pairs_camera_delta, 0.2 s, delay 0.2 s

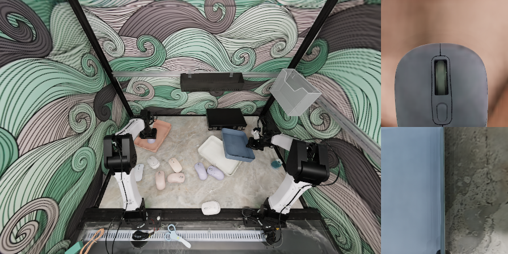R 398 131 873, -27 30 92, 93 33 17, 3. L -276 72 882, -5 42 91, 100 2 4, 56. Camera 796, 0 -65 -76

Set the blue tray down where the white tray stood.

R: grip=-3 | L: position x=+8 y=-23 z=-6 rotation rx=+3.6 ry=+2.7 rz=-0.7 grip=-10
